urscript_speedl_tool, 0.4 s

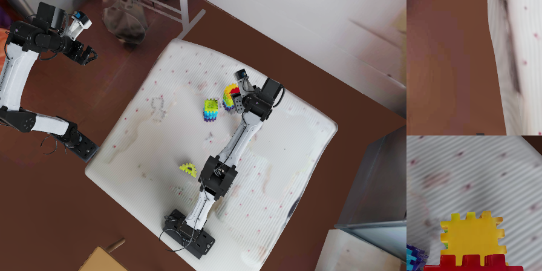R 134 1031 497, -31 70 64, 91 1 42, 52. L -421 919 616, 29 88 39, 80 0 -60, 94. Camera 1234, 0 95 31, 100 0 0

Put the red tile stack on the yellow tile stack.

speedl(in_tool([-0.002, 0.000, 0.000, -0.01, 0.00, 0.01]), a=5) # right
rq_move(168) # right
speedl(in_tool([0.000, 0.000, 0.000, 0.00, 0.00, 0.00]), a=5) # left
rq_move(0) # left
